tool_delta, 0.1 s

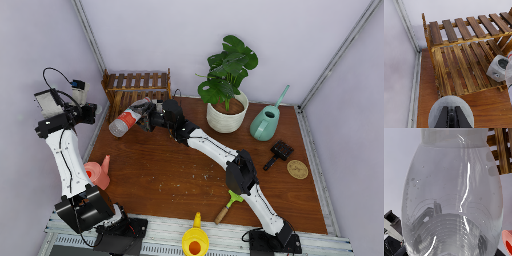R -221 659 526, -96 6 28, 0 98 -20, 60. L -362 606 516, 15 54 83, 98 -1 -18, 8. Camera 943, 2 82 57, 100 -2 0

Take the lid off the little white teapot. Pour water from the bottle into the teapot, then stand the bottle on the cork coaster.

R502495498498501511497 L500500500500500500496
